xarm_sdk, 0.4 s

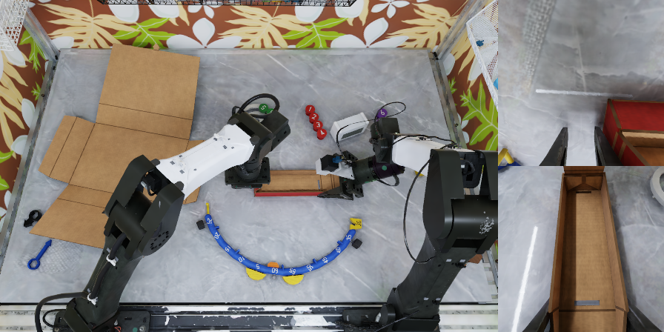R 328 -190 13, 0 76 -66, 100 1 0, 60. L 322 1 18, -2 5 -100, 3 -100 -5, 22. Camera -4 -2 854, 41 -1 -91, -1 -100 0
right.set_servo_cartesian([328.4, -189.9, 13.5, 179.7, -49.0, 90.8])
right.set_gripper_position(543)
left.set_servo_cartesian([321.9, 1.0, 17.7, -177.3, 1.3, 1.8])
left.set_gripper_position(195)

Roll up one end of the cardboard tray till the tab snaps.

right.set_servo_cartesian([325.9, -186.8, 11.5, 178.4, -48.5, 92.8])
right.set_gripper_position(511)
left.set_servo_cartesian([321.5, -15.4, 17.0, -179.5, 0.1, 2.3])
left.set_gripper_position(88)
